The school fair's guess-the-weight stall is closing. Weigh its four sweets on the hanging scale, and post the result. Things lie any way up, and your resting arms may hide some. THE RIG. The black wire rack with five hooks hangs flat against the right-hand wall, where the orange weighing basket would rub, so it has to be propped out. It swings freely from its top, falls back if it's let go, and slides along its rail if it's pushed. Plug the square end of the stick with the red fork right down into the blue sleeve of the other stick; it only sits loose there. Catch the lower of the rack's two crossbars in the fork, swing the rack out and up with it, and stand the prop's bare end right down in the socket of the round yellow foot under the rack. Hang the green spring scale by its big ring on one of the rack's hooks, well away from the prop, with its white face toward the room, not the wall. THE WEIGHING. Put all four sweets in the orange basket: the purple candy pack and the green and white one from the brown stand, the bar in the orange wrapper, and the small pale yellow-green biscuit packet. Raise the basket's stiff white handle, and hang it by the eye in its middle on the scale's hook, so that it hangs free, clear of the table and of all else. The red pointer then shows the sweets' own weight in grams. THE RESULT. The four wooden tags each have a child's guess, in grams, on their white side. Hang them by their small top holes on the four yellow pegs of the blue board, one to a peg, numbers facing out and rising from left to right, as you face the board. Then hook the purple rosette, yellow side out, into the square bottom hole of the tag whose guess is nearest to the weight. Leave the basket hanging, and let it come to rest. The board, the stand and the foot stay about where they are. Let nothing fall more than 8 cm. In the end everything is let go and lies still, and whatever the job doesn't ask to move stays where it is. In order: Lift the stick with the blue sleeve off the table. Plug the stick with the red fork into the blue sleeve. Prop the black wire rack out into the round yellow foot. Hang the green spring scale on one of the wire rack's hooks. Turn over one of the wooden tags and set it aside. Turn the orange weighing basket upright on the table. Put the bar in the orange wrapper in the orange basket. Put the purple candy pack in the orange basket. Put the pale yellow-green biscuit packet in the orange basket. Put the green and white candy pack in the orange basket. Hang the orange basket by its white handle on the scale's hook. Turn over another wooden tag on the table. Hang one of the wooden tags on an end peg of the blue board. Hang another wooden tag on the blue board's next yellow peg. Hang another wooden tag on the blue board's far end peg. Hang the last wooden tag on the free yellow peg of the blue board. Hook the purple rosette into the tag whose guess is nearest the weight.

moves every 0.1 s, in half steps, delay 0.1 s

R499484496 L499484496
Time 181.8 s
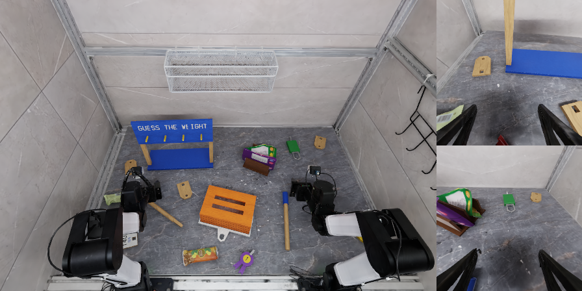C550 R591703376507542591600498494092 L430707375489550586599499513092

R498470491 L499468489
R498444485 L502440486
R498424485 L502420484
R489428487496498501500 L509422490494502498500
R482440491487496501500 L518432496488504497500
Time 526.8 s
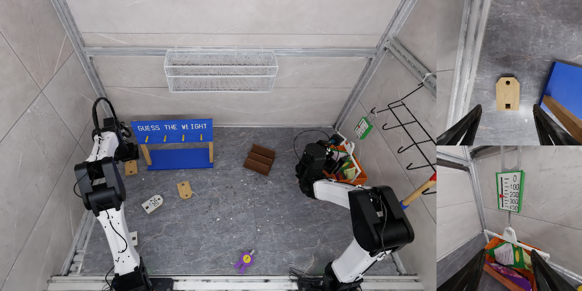C550 R618665386585503552552501415067 L405708404493596527596499527077

hold
hold
hold
hold
hold
hold
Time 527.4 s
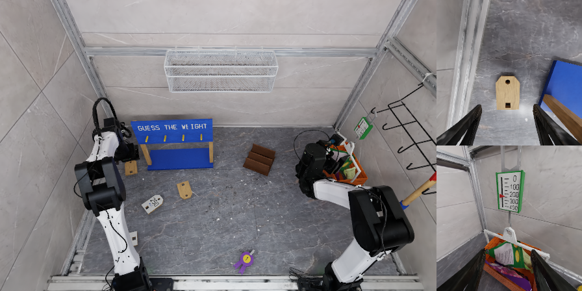C550 R618665386585503552552501415067 L405709404493596526596499527077

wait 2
L498518506
L495532511
L494540513
L494548513
L494546513
L493538513
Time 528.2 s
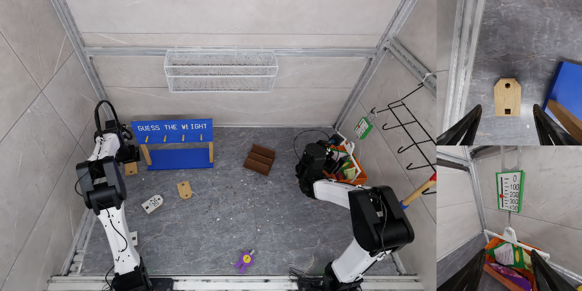C550 R618665386585503552552501415067 L405714404493596525596499527077

L493526513
L493522511
L493522511
L493526511
L494530509
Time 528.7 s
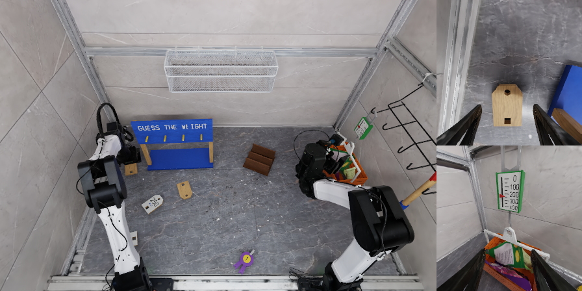C550 R618665386585503552552501415067 L404717406493596526596499527077

L494528509
L494522507
L495516505
L495512505
L495512503
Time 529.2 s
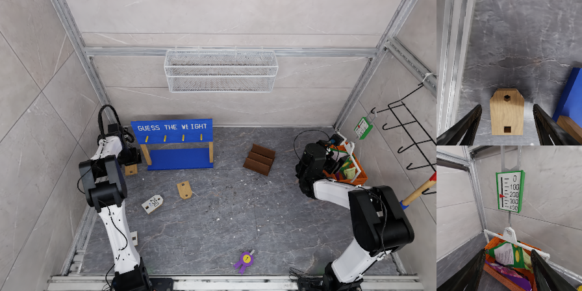C550 R618665386585503552552501415067 L404719406493596526596499527077

L495510503
L495512503
L496510501
L498508501
L498504499
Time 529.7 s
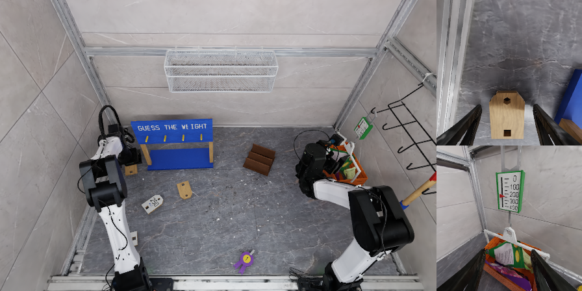C550 R618665386585503552552501415067 L404721407493596527596500527077

hold
L499498502502498501460
L500498500502498501460
L500498500500498500460
L501498498500498500460
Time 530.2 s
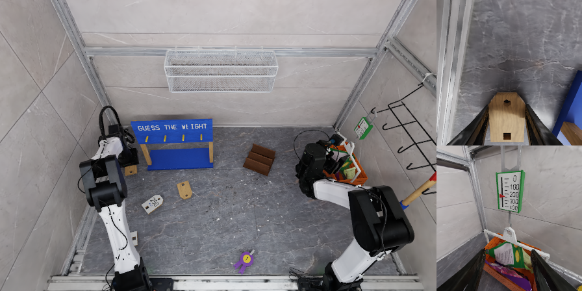C550 R618665386585503552552501415067 L404721407492596527596500527051

L501498496500500500460
L501498496500500500460
L503478497
L505456497
L505428497
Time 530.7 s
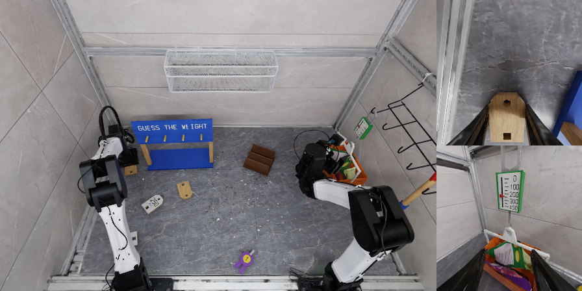C550 R618665386585503552552501415067 L404721407493596527596500527051

L503400497
L500404506
L500420506506500502490
L501442502
L501450502
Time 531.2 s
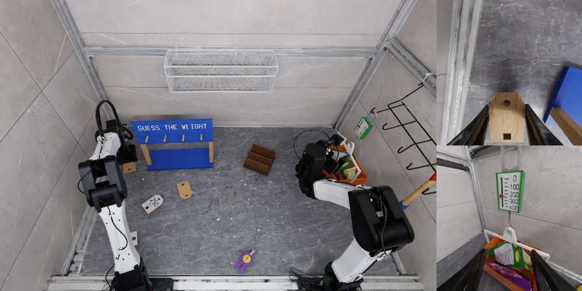C550 R618665386585503552552501415067 L404715406494597523596500527051

L499448510508500502490
L499448512510500503490
L499452512510500503490
L500464508508500502490
L501478504
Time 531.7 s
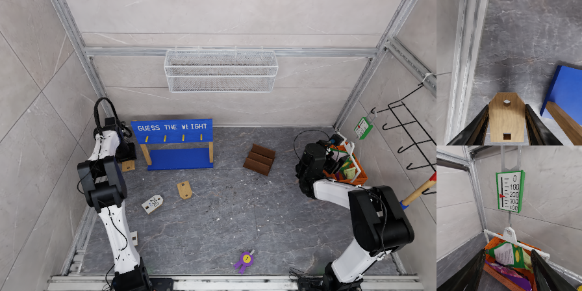C550 R618665386585503552552501415067 L404709406493596526596500527051

L501494502
L502504501
L502506501
L500506500
L499506502
L499506502
L499506502
L500506500
L500506500
L500506500
R490498514503490503518 L500506500
R480496528507482504518 L500506500
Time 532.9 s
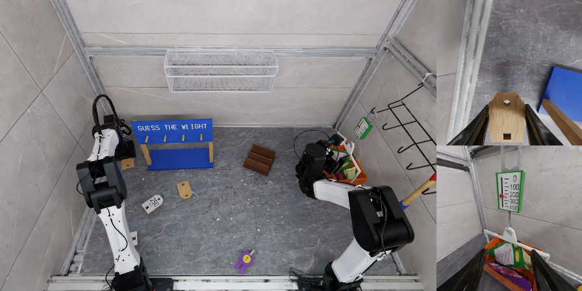C550 R618665386585503552552501415075 L404708407493596527596500527051

R465490545514468508509 L500506500
R454488558518458509500 L500506500
R444484564522450510500 L503482482504498493490
R437482566524446512500 L505458466508496486490
R450484549518460509500 L505458466508496486490
